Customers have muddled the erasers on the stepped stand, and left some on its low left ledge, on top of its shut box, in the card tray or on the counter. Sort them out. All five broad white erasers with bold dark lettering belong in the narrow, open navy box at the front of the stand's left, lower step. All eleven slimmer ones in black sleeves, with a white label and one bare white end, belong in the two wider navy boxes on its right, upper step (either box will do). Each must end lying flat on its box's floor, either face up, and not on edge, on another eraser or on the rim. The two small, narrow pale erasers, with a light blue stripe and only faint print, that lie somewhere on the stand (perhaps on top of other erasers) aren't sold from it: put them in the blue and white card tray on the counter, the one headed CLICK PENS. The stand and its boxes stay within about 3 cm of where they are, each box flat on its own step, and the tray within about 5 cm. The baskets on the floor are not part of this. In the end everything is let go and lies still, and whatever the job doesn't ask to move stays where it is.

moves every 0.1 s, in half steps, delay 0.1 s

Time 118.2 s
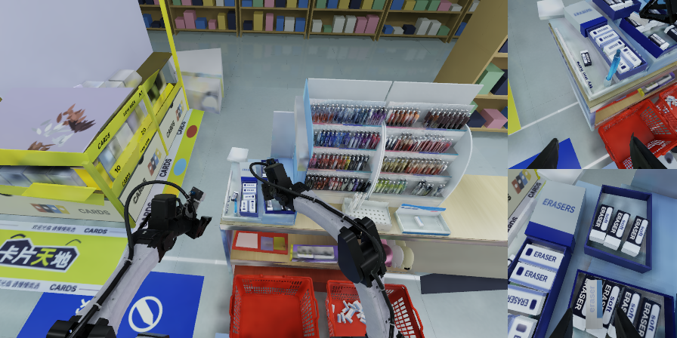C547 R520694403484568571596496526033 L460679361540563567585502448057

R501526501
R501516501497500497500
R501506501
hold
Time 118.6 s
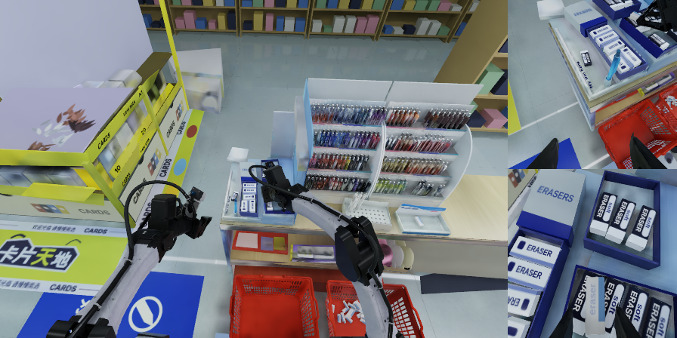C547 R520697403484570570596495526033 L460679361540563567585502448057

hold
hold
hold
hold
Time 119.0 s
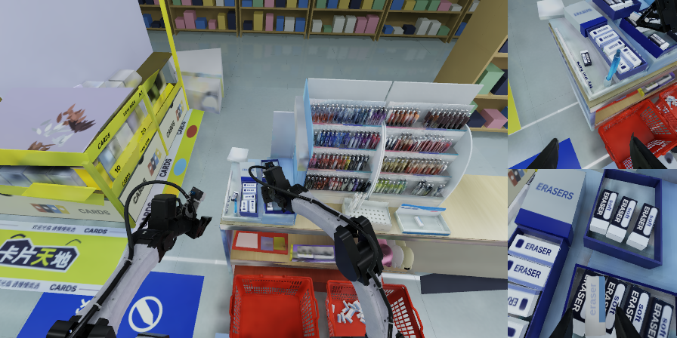C547 R520698403485570570596495526033 L460679361540563567585502448057

R500494503
R500494503
R500494503
R500494503
R500494503
R500496503
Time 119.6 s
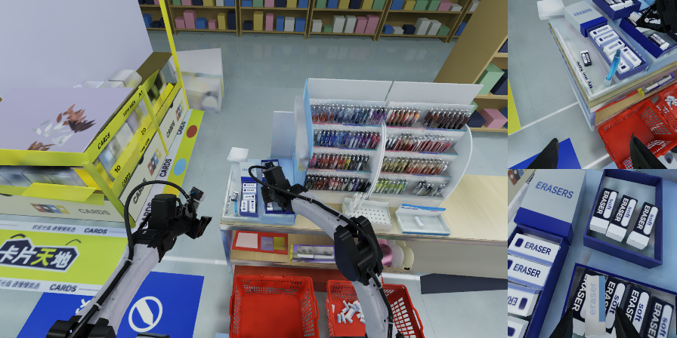C547 R520698403485570569596495526033 L460679361540563567585502448057

hold
hold
hold
R501500501500502500476 L506508523499502499496
R500500500500502500476 L514518545
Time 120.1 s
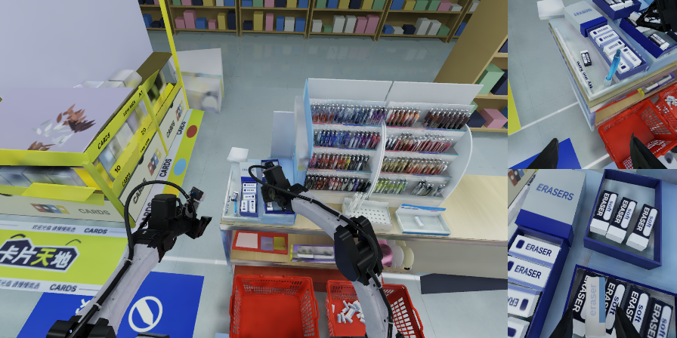C547 R520698403485570570596495526026 L460679361540563567585502448057

R500500500500502500489 L524530584494506500492
R500500500500500500493 L531532610494506500493
R501468499506500503493 L539534625494508500492
R501438499510500507493 L541536626494508500494
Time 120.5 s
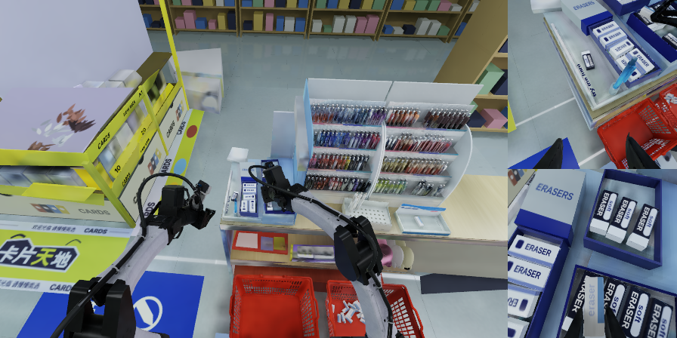C547 R520698403485570570596495526016 L463686373541567562584498446049

R503410497514500509490 L542538627494508500494
R504384496518500513490 L542540625494508500495
R504372493521500513490 L551548616493508501494
R504374493521500513490 L560552609492508500500
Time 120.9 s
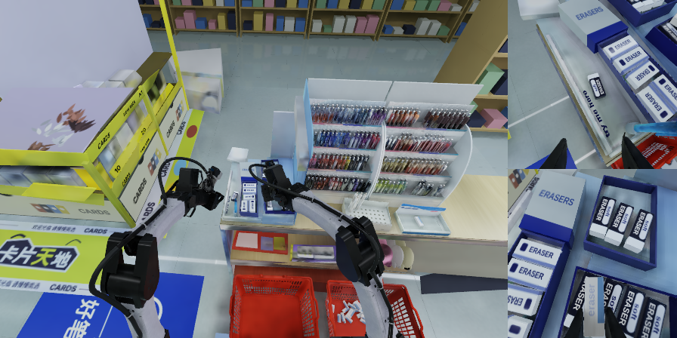C547 R520694403484568571596495526016 L469693394543570557583496444042

R500412458516502510490 L570546582493506501495
R497446424508504506490 L573540557493504501500
R516476383503506503490 L549532533496500501495
R520490356501508504490 L523528526
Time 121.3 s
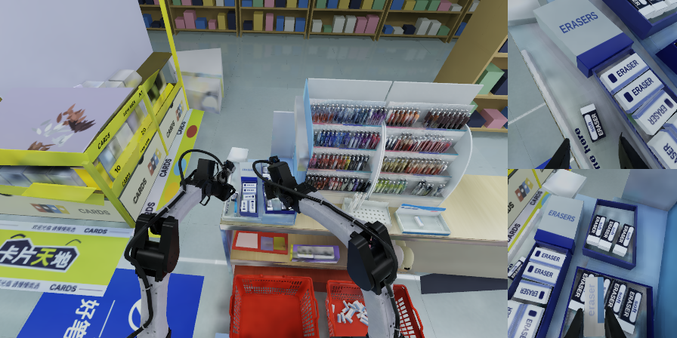C547 R522685397483565574597496525016 L480701405546573551579493439037

R547496352501508504490 L501532518497494503500
R570496360501512504490 L494534520497494503500
R597502382500512503490 L494532520497494503500
R612508394500512503490 L496530518
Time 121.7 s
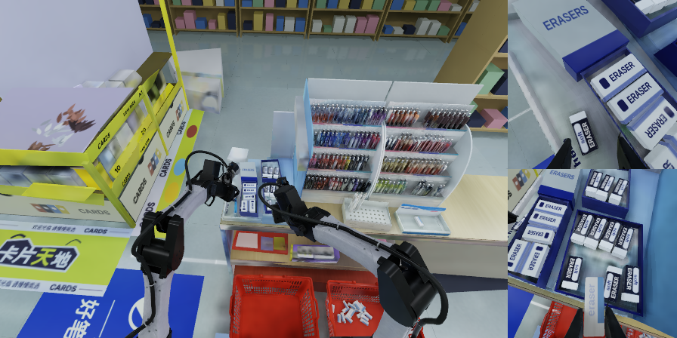C547 R530687374486567573597496523016 L483704405546574549579491439036

R629512431500510503490 L496528518
R646514462500510503490 L496528518
R651516485500506503490 L494524517
R644522484497498500490 L494524514
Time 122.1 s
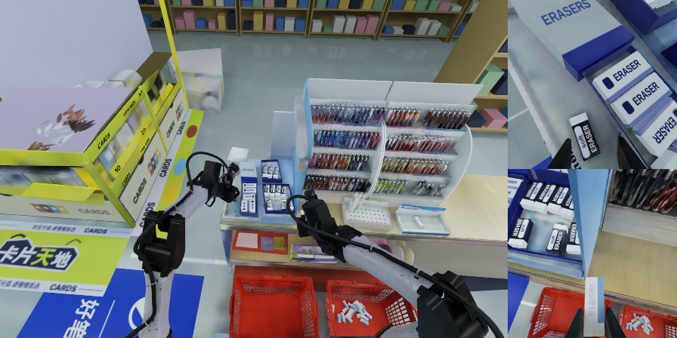C547 R553690364493567574599496513016 L483706406546574549579491439036

R637522485497494500490 L494522511
R632520485497490500490 L494522511
R627520486497488500490 L493522513
R623520488499486501490 L494522511
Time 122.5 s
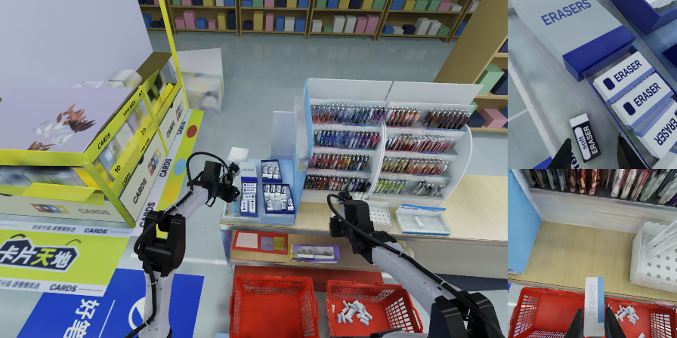C547 R581693365499570572600496505016 L483707407546574549579491440036

R620520488499484501490 L494518508
R617522488499484501490 L496504507
R616526492499482501490 L499494507
R615520499499482501490 L500492506
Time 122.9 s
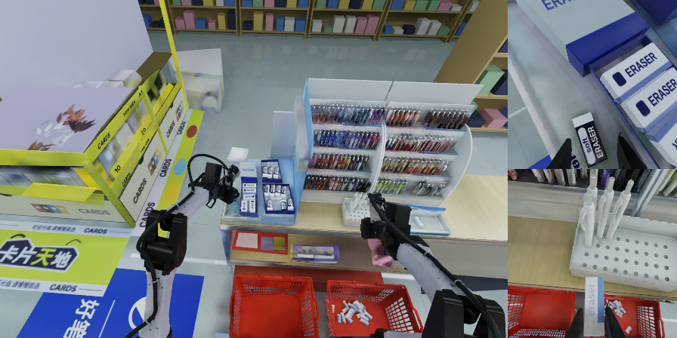C547 R608697363502572569600496501016 L482710407544575549580492441036

R617498507503484500490 L500494506
R620488510506484500490 L500496503
R623484516506486500490
R623486522504486499490
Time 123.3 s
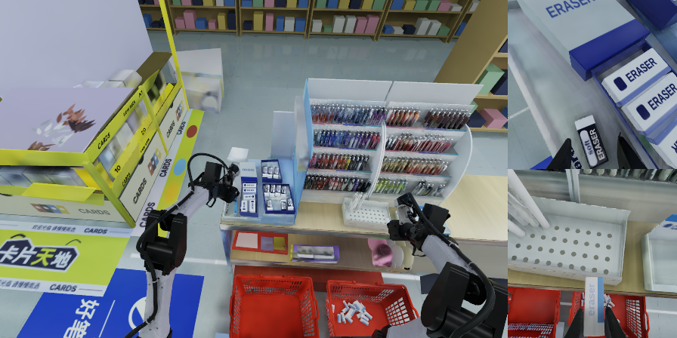C547 R633700363502575567600497499016 L482709408544575550581492441036

R612502547504488499490
R603520567504488499490
R582538565501490499490
R569544553500494500490
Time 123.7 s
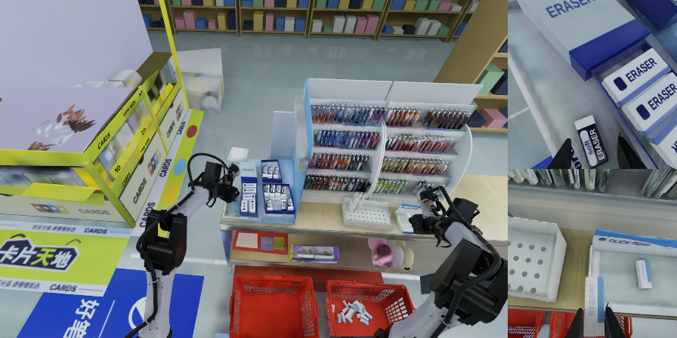C547 R655703370503575566600496500016 L482709408544575550581492441036

R537532531501494501490
R514520517503494503490
R497512508503494503490
R494510508503494503490
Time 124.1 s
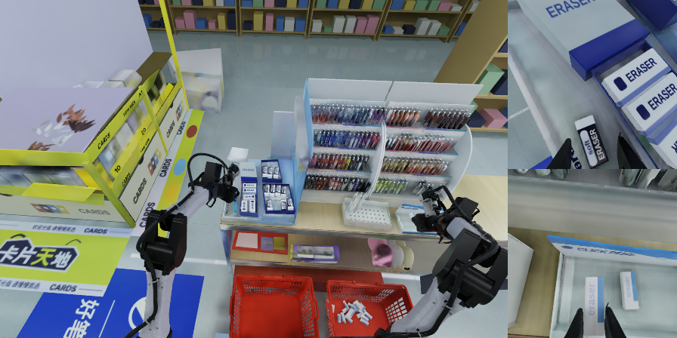C547 R663711375502577564600497500016 L482709408544575550581492441036

R494512508504494504490
R494512508504494504490
R494512508506496503490
R496508510506496503490
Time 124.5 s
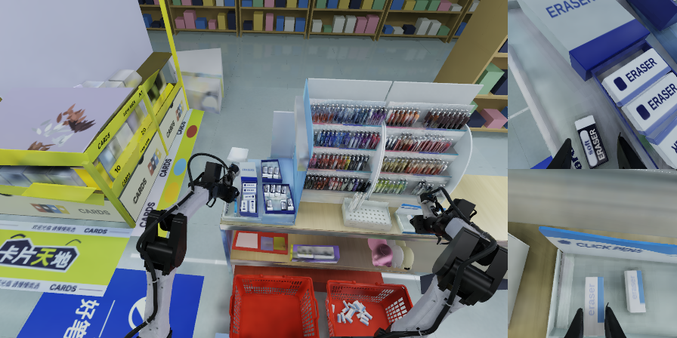C547 R663714375501578562600498501016 L482709408544575550581492441036

R494504506506496503490
R492502503504496504490
R493498504506496503490
R491496506506496503490
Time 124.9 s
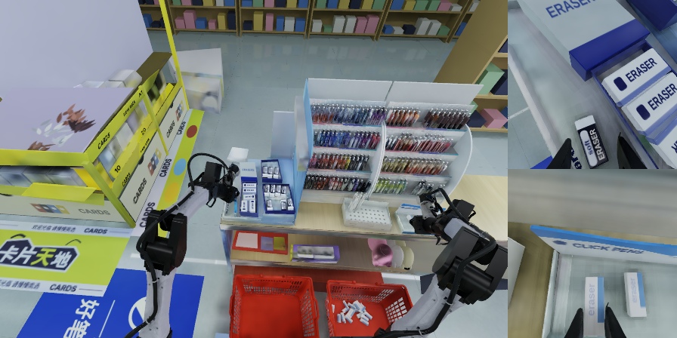C547 R663715375501578563600498501016 L482709408544575550581492441036

R490496504506496503490
R492496503504496504490
R490498501
R492500500
R494500500
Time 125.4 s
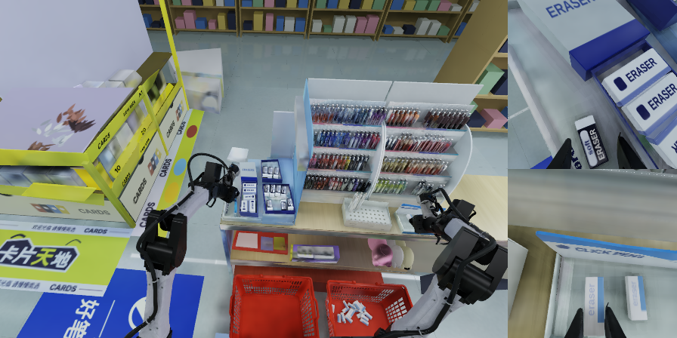C547 R663715376500577564600499502016 L482709408544575550581492441036

R496502499
R497502497
hold
R500502497
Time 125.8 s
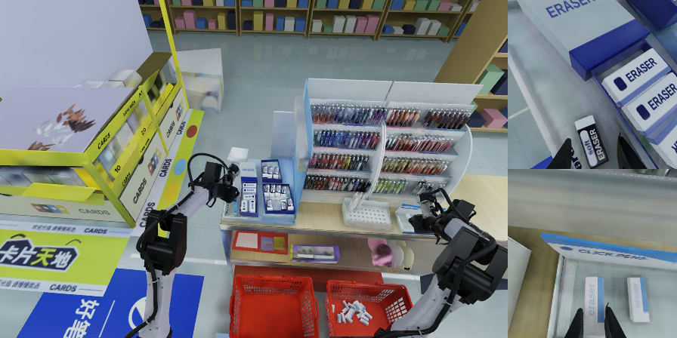C547 R662715376499576565600499503016 L482709408544575550581492441036

R500502497
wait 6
R499510499 L500510500497500500500
R497518500 L500522500
R499526499497500503490 L501530501496500501500
R500528500 L500530500496500501500
R501526501 L500522500
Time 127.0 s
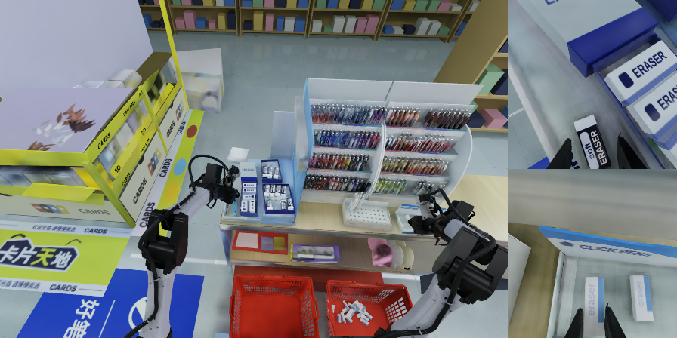C547 R662717376498577564600500503016 L482713408543576549581492441036

R501518504 L501512501
R501512504
R501510501
R501510501
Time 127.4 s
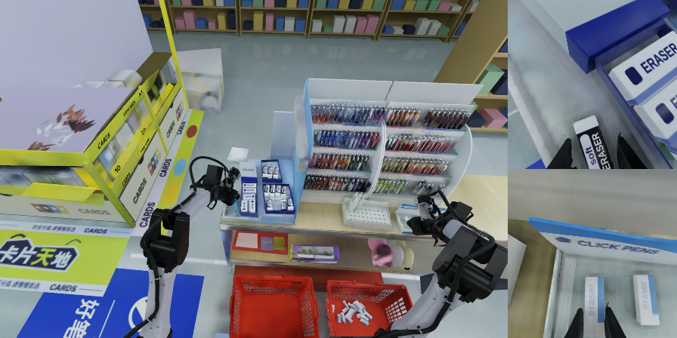C547 R662718376498577563600501503016 L483715408543576548581491441036

R501510501
R500508503
R499508501
R499504501
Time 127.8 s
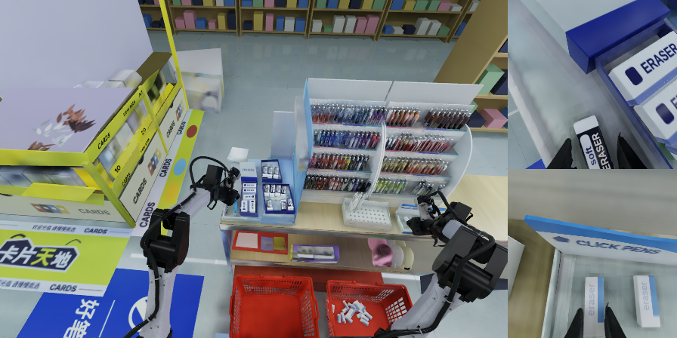C547 R662719376498577563600501503016 L483715408543576548581491441036

hold
hold
hold
R500500500499498501514 L500502500497500500476
R500500500499500501509 L499502499497500500476
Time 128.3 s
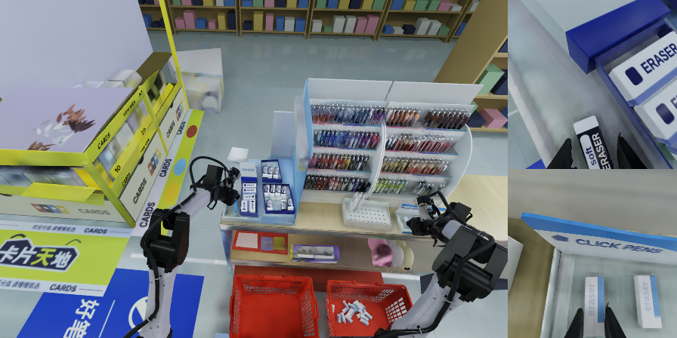C547 R662720376498577563600501503017 L483715408543576548581491441030

R500498500500500500505 L499502499497500500487
R501494501 L499504499499500501490
R504460504506500494500 L499470501503500500490
R507428510511500489500 L500438506510500499490
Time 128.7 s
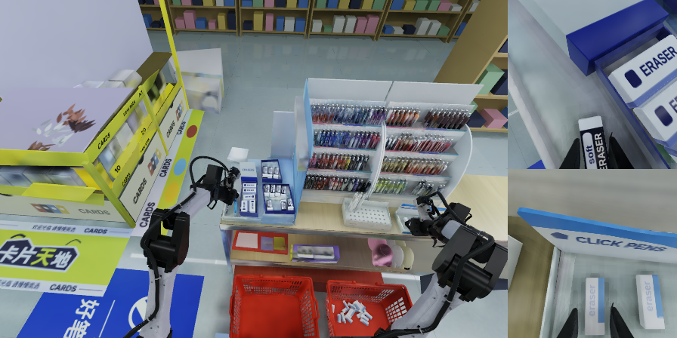C547 R662720376497578563600501503024 L483715408544576548581491441022

R507398510516500484500 L500410506517500497490
R506370509518500482500 L500380506521500496490
R503376503516500484500 L499370501521500496490
R497400497511500489500 L499372499520500497490
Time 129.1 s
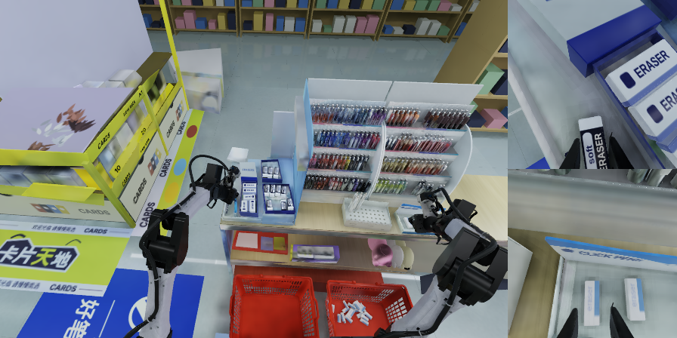C547 R663711376500575566600497503024 L483711408544575549581491441022

R504428479511504494500 L511368497514492497490
R513438462513510499500 L523360497510484496490
R521440431514516503500 L562356489511468494490
R526438415516520504500 L605354472513458493490
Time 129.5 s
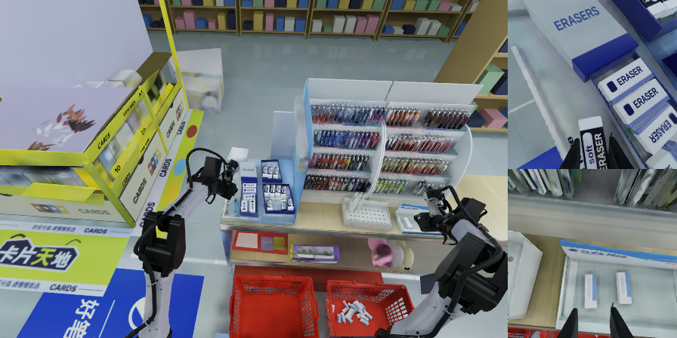C547 R663704372503573568600496500024 L483701407541576550583491445022

R521440419517520506500 L633390452511450492490
R516444434516518504500 L635424445510442490490
R506454463513510504500 L616452447510434490490
R499466484510506501500 L602462449510426490490
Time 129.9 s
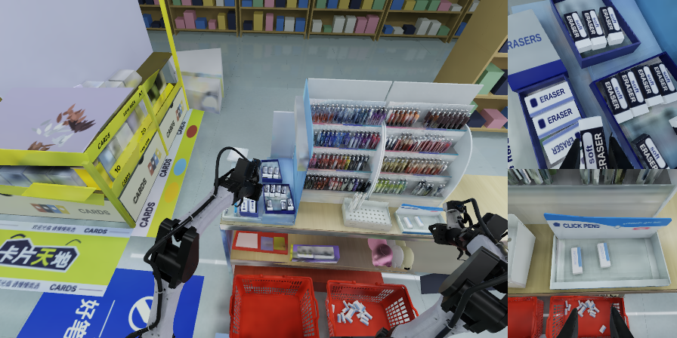C547 R668699359508570571599500489024 L508693397533576556591491459022

R494472497507502499500 L578456462510430490490
R493474499506502497500 L559454475509434489490
R497470500506502497500 L525474494509450492490
R497470500506502497500 L499488513509464494490
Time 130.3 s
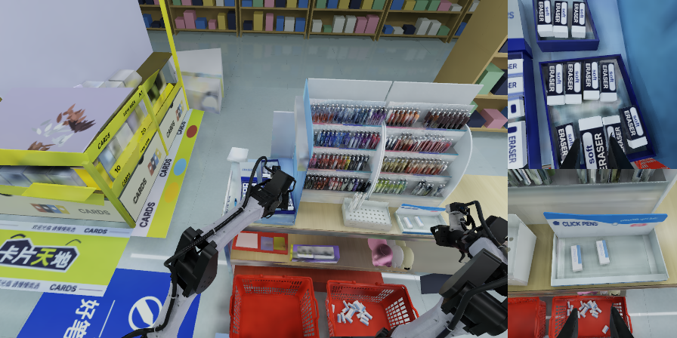C547 R668699357507569572599502488024 L526690387518575563598489484022

R499474501506502497500 L484498516507478499490
R499486501 L487502513504486501490
L490502510504490501490
R497504500 L493504510504492501490
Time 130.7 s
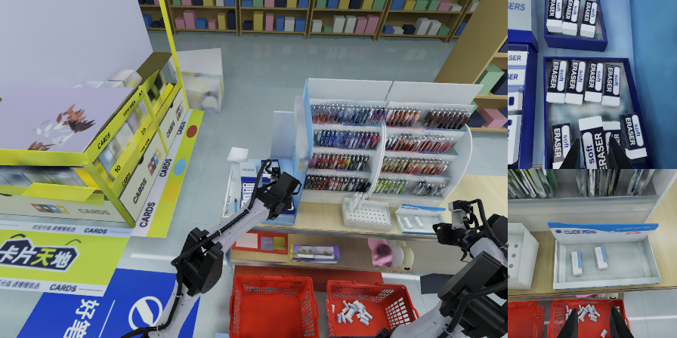C547 R668695358509567574599500487024 L526692388513575565599489494022

L493502507503494503490
L494502508503494503490
L494496508504494501490
L493488507506494500490
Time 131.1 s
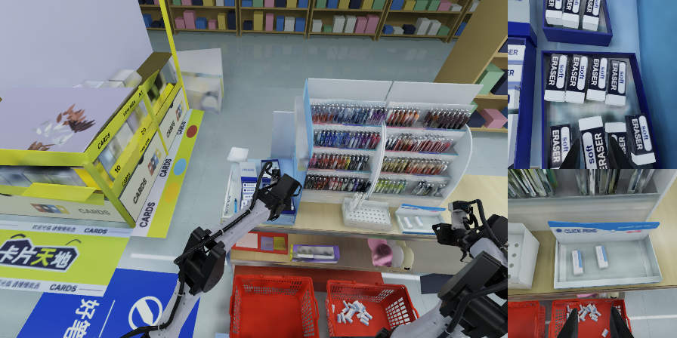C547 R668695357509567574599501487024 L526696388511576564599490495022

L493480507506496500490
L493480507506496500490
L493480507506496500490
L493480507506496500490
L494480506506496500490
L496482504506496500490
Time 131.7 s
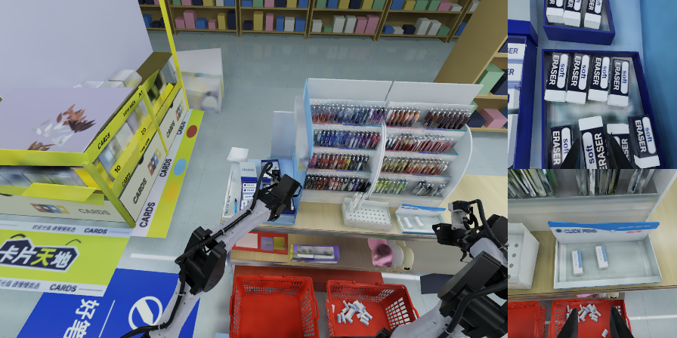C547 R668695358509567574599501487024 L525696389510576564599491495022

L499482504
L500484503
L501486501
L500490500
